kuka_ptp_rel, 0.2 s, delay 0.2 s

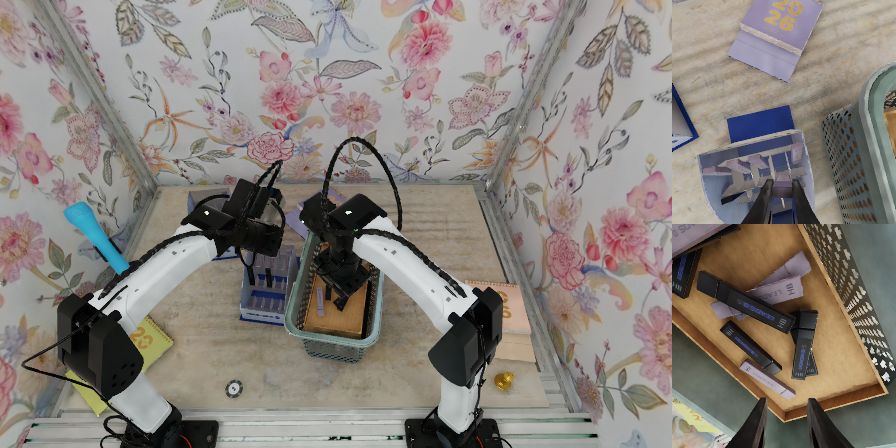R joints 43 105 110 -90 -4 88, 248 -59 210, 3 11 -99, -71 -70 -10, 28. L joints -29 98 90 -49 -1 -8, 383 91 197, 48 -25 -84, -38 -92 6, 13. Camera -123 -61 884, 63 0 -78, 0 -100 -1

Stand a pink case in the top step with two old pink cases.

R: PTP_REL {A1 -0.09, A2 0.16, A3 0.38, A4 -0.29, A5 -0.07, A6 -0.18}
R: GRIP(27.9)
L: PTP_REL {A1 0.13, A2 0.07, A3 0.33, A4 -0.25, A5 0.30, A6 0.09}
L: GRIP(6.6)
